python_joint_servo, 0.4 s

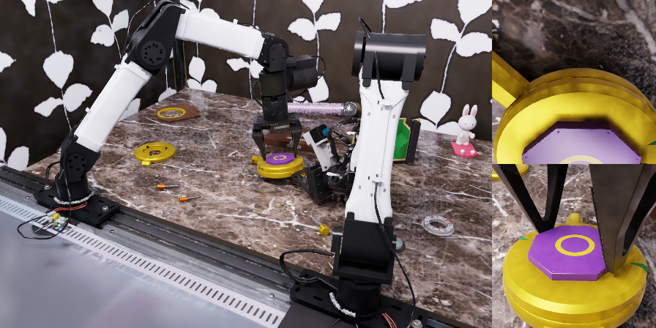R joints 15 113 24 59 -52 -23, 298 -90 35, 32 90 -30, 94 -34 -2, 35. L joints -41 129 111 -67 8 -69, 324 -20 59, -6 -15 -99, 45 -88 11, 66. Camera -500 -400 527, 76 44 -48, 49 -87 -1
right.servo_j([0.259, 1.965, 0.419, 1.032, -0.907, -0.410])
right.gripper.move(0.035)
left.servo_j([-0.724, 2.253, 1.939, -1.173, 0.147, -1.199])
left.gripper.move(0.066)

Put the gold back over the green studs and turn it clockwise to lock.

right.servo_j([0.258, 1.968, 0.416, 1.054, -0.909, -0.410])
right.gripper.move(0.049)
left.servo_j([-0.720, 2.250, 1.933, -1.169, 0.147, -1.202])
left.gripper.move(0.052)
